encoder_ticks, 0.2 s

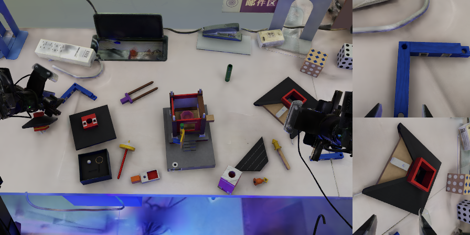R joints -8 85 58 -25 -13 -80, 391 -333 131, 63 12 -77, 76 -30 58, 38. L joints 17 125 90 -21 33 41, 528 366 40, 57 -39 -72, -55 -83 1, 38. Camera 0 -2 862, 48 1 -88, -1 -100 -1
1953,3011,2711,1767,1903,1134,38,2241,3475,3070,1808,2421,2515,38

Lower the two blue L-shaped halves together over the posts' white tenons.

1909,3006,2686,1782,1874,1225,39,2243,3475,3073,1810,2425,2512,39
